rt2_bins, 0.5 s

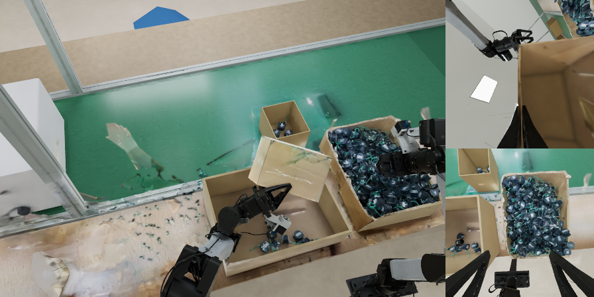R 274 -359 314, 48 -2 -88, -3 -100 0, 95. L 261 -22 324, 19 -92 35, 74 -11 -67, 6. Camera -154 251 1205, 54 -12 -83, -21 -98 0

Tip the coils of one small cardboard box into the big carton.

0 128 128 128 128 128 128 0 140 135 133 119 146 136 255
